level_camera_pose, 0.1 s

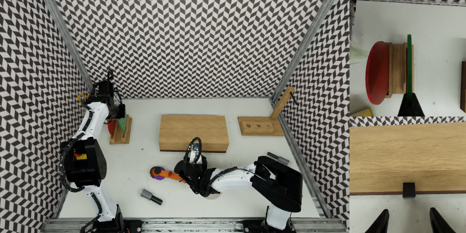R 77 802 412, 2 47 88, 100 1 -3, 55. L -287 703 586, -2 88 47, 100 0 5, 5. Camera 879, -1 77 63, 100 2 0
R519701353502547588600501497055 L428676397498588547600500505005

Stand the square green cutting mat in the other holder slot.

R519700353502547588600501497055 L428675396497587548600500505000
